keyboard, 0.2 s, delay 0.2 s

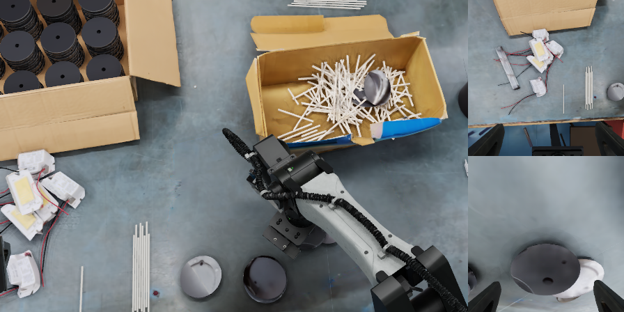R 129 1034 236, 17 98 -3, 64 -9 77, 93. L -347 760 135, -1 90 44, 100 -2 5, 94. Camera 1071, 0 94 33, 100 0 0

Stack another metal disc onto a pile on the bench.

R> d1 f7
